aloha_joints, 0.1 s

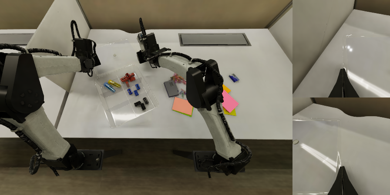R joints 31 152 126 -12 1 4, 591 46 34, 68 39 -62, 47 -88 -4, 1. L joints -3 119 73 1 -25 -19, 527 353 49, 67 39 -64, 46 -88 -6, 1. Camera 57 5 554, 41 1 -91, 1 -100 -1
[-0.056, 2.086, 1.279, 0.024, -0.435, -0.325, 0.01, 0.547, 2.656, 2.201, -0.214, 0.016, 0.071, 0.01]

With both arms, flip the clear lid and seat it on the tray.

[-0.060, 2.004, 1.426, -0.100, -0.383, -0.248, 0.00, 0.550, 2.471, 2.122, -0.262, 0.091, 0.116, 0.00]
